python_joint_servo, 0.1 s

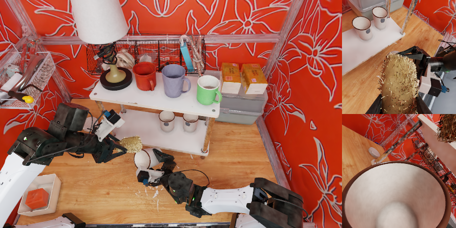R joints 66 80 27 47 28 -47, 228 23 195, 78 62 -8, 45 -47 76, 73. L joints -30 67 89 -70 26 10, 204 109 329, 29 -67 -68, -79 -57 22, 39. Camera -126 -55 882, 64 0 -76, -1 -100 -1
right.servo_j([1.158, 1.395, 0.478, 0.829, 0.493, -0.815])
right.gripper.move(0.073)
left.servo_j([-0.521, 1.177, 1.549, -1.229, 0.448, 0.170])
left.gripper.move(0.039)

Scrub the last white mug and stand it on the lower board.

right.servo_j([1.120, 1.292, 0.481, 0.851, 0.662, -1.043])
right.gripper.move(0.063)
left.gripper.move(0.029)
